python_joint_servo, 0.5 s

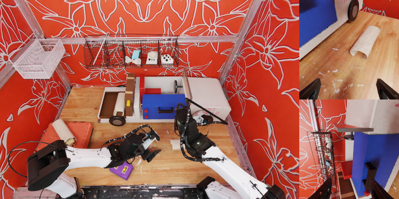R joints 33 57 41 -3 31 99, 330 -197 255, 96 0 -28, -28 -3 -96, 62. L joints -61 92 40 21 -4 0, 221 -69 104, 47 -72 -51, -84 -53 -3, 87. Camera -127 -54 874, 65 1 -76, 0 -100 -1
right.servo_j([0.567, 0.997, 0.722, -0.059, 0.544, 1.728])
right.gripper.move(0.062)
left.servo_j([-1.064, 1.598, 0.700, 0.362, -0.062, -0.004])
left.gripper.move(0.087)

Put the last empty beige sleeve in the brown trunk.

right.servo_j([0.311, 0.906, 0.909, -0.312, 0.261, 1.637])
left.servo_j([-1.030, 1.880, 1.141, -0.013, 0.164, 0.170])
